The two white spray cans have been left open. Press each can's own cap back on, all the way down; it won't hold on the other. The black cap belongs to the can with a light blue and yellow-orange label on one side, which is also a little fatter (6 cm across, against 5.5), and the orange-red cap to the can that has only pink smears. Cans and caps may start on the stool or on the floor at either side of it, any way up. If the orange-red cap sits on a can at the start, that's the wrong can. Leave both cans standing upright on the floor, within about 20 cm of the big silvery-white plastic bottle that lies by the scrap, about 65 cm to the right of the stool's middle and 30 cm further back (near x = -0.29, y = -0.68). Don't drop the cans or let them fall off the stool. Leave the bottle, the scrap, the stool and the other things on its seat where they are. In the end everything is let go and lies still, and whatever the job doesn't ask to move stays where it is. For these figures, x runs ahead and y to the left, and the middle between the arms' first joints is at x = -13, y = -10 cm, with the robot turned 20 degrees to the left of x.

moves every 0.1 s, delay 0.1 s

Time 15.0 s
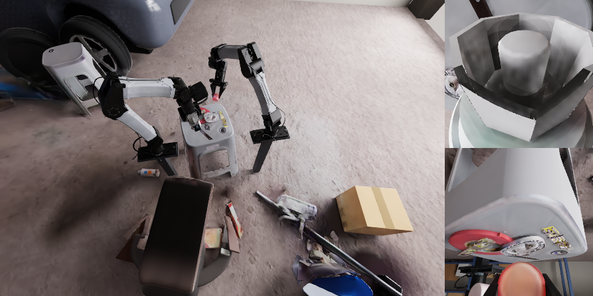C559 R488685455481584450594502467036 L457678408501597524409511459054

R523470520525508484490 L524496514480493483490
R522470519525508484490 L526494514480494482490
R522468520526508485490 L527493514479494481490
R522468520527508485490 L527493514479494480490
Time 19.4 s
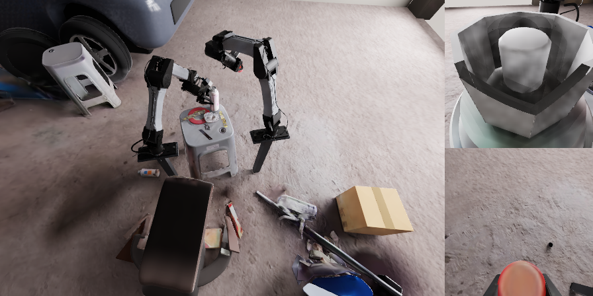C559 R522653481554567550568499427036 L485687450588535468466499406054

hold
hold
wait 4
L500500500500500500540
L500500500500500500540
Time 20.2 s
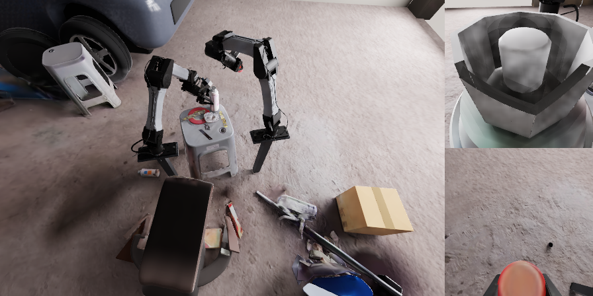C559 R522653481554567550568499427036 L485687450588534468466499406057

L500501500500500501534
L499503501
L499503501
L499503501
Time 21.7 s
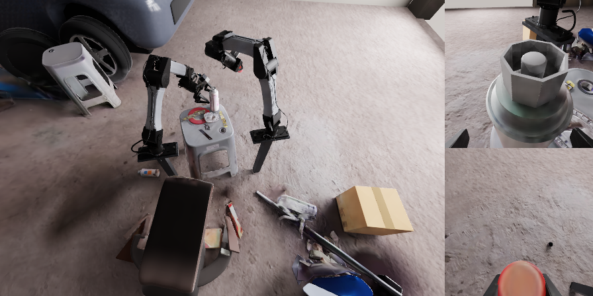C559 R522653480554568550569499427036 L480681453589534469467499406093

R476498476499490499490 L463490503493497502500
R474498470499488499490 L459497500488495503500
R476496467498488499490 L457507496483492504500
R479494466499488499490 L457513495480490505500
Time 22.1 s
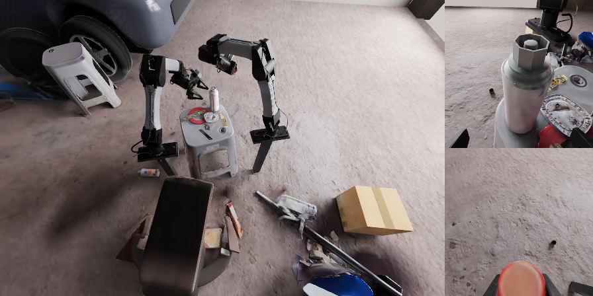C559 R512653474548568556577498437036 L469679456590534472472493404093

R480490466500488501490 L458516492479489505500
R481487466500488501490 L460518489477488505500
R481487465500488502490 L461520487475487504500
R481487466500488502490 L461521487475487504500
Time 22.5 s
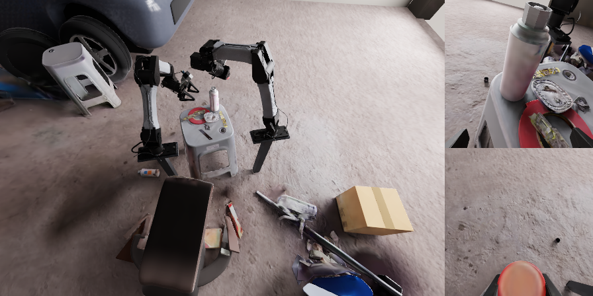C559 R501652464538568563586498450036 L456683456592533477485475404093

R480488467501488503490 L462521487475487504500
R480488467501488503490 L462521486475486504500
R479490469501488503490 L463520484476486504500
R478493470501488502490 L463521484477486503500
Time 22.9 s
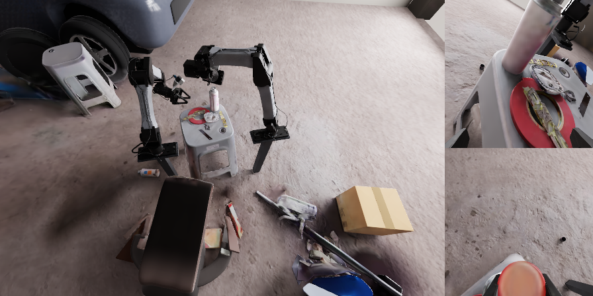C559 R492652452527568568593498464036 L443690453594532485501454411093

R479496475501490502490 L463522485479487504500
R479500479501491502490 L464524485479487504500
R482504486501493500490 L465525483480487504500
R483508491501494499490 L466526482480487504500
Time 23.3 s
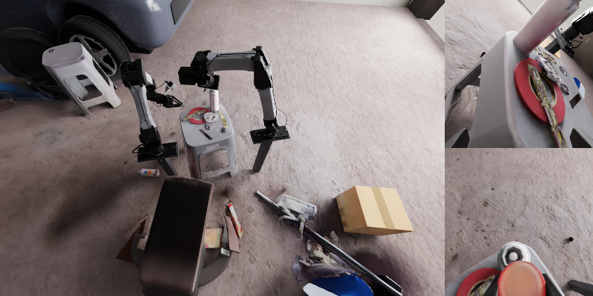C559 R484651443517569571597500477036 L430696449594532494518435426093

R489507497501497499490 L467527481480487504500
R494504500 L467528481480487504500
R498500502 L469529480480487505500
R499499502 L470530479480487505500
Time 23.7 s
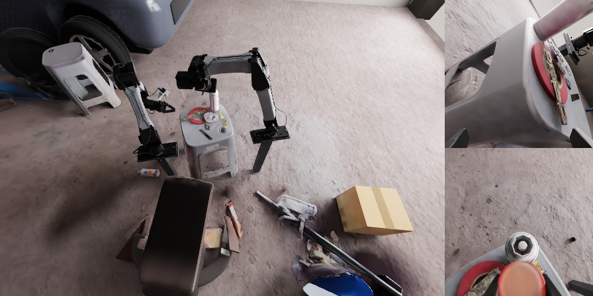C559 R481653441516568571598499479036 L419704444593535502530423443093

R499498502 L471531479480487505500
R499499502 L472532479480487505500
R499499502 L473533478480488505500
R500499502 L474534477479488506500
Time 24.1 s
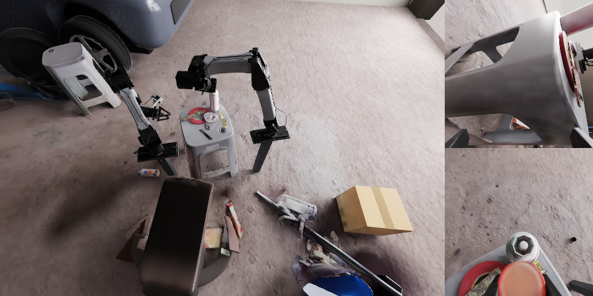C559 R481653441516569571598499479036 L410712439591540509540417461093

R500499502 L475534477479487506500
R501499502 L475535476479487506500
R501499502 L475535476479487506500
L476536476480486506500
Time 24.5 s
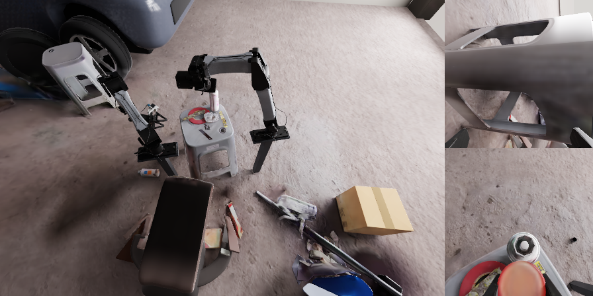C559 R481653441515568571598499480036 L401723433587548514550414486093

L476536476480486506500
L477536476480486506500
L476536477480485506500
L476536477480485506500
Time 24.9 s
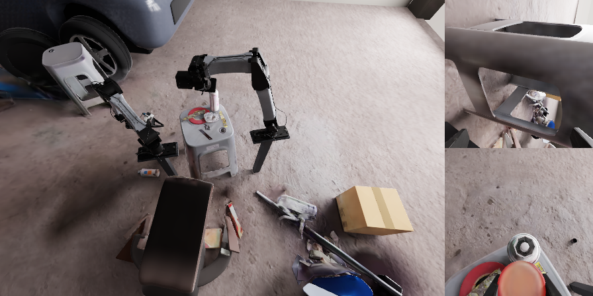C559 R481653442515568572598499480036 L393733427581556518555417510093

L476535477480484506500
L477536476480484506500
L476536477480484506500
L476536477481484506500
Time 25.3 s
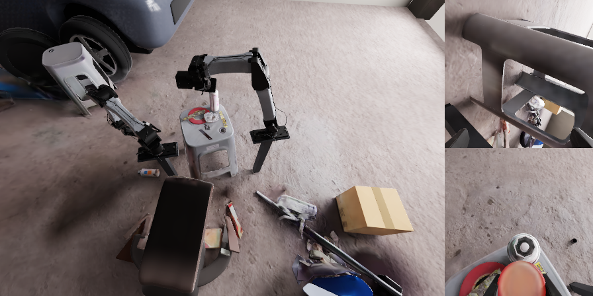C559 R481653442515568572598499480036 L386742421575562520555423531093

L475536477481483506500
L474536478482483507500
L474536478482483507500
L474536478482483507500
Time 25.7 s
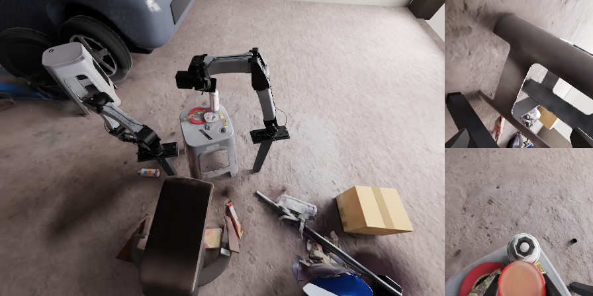C559 R481653442515568572598499480036 L379753415568570522552433553093

L475536477482483508500
L475536477482483508500
L475536476482483508500
L474537476482483508500
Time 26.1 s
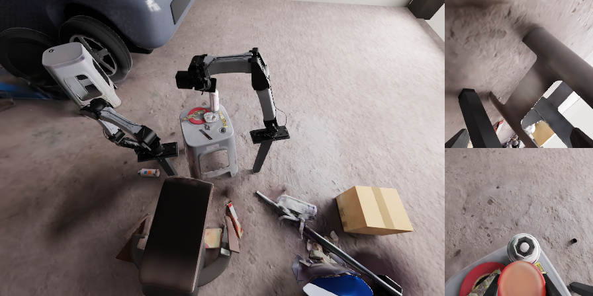C559 R481653442515568572598499480036 L370764409558579521544448574093

L474536476481483509500
L474535475481482509500
L474534474481482510500
L473534473481481510500
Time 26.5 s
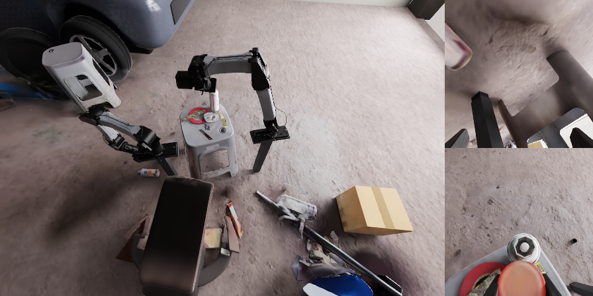C559 R481653442515568572598499480036 L362775403548586517534465587093

L472534473481481511500
L472533473480481511500
L473532473481482511500
L476528475483483511500
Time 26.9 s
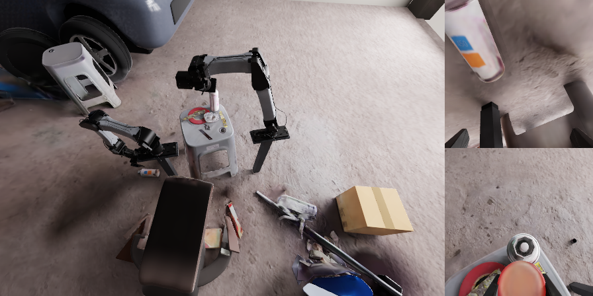C559 R481653442515568572598499480036 L355784397538592510521480596093

L481523478485486509500
L487520481488489507500
L490519485491492505500
L494518487493493504500
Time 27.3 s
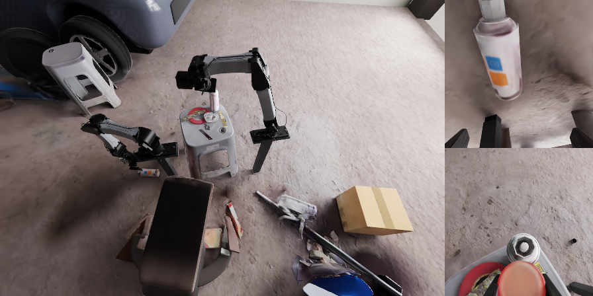C559 R481653442515568572598499480036 L349792393529596504509493599093

L496515488493495503500
L498510490494496503500
L499509491495497502500
L500509492496498502500
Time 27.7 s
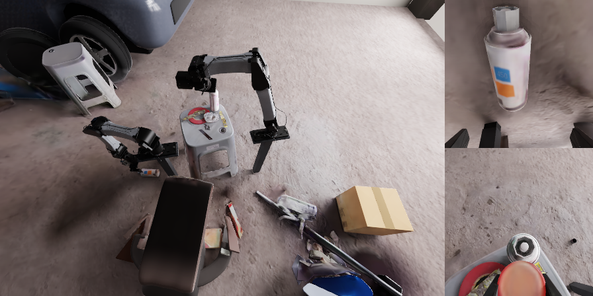C559 R481653442515568572598499480036 L349795391527596502505497600093

L501511493497499501500
L503512493497499501500
L502510493
L501506493
